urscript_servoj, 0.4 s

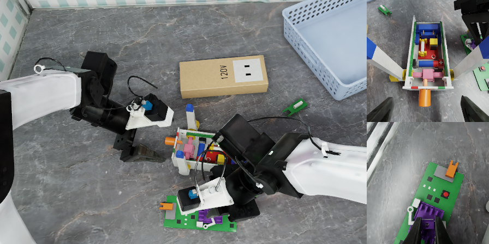R joints 50 103 53 -21 -31 -57, 167 22 33, -21 55 -81, 93 37 1, 18. L joints -10 110 64 -41 50 89, 306 126 60, -9 -76 -64, -99 13 -1, 87. Camera -1 5 713, 47 11 -88, 6 -99 -9
servoj([0.8689, 1.7986, 0.9318, -0.3636, -0.5458, -0.9926]) # right
rq_move(207) # right
servoj([-0.1705, 1.9254, 1.1095, -0.7225, 0.8690, 1.5562]) # left
rq_move(14) # left

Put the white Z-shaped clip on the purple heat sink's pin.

servoj([0.8687, 1.8150, 0.9167, -0.3417, -0.5468, -0.9966]) # right
rq_move(224) # right
rq_move(11) # left
